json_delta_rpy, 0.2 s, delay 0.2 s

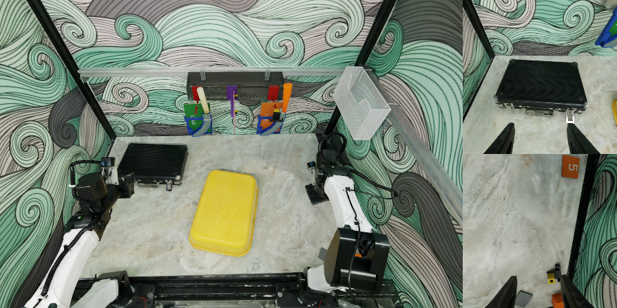R 299 -394 146, 23 -25 -94, 14 -95 29, 43. L 338 325 230, 91 1 -42, 1 -100 0, 52. Camera -126 -55 908, 64 0 -77, -1 -100 0

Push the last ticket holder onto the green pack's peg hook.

{"right": {"position": {"x": -29.6, "y": -23.5, "z": -30.4}, "rotation": {"roll": -2.8, "pitch": 7.8, "yaw": -0.1}, "grip": 0.42}}
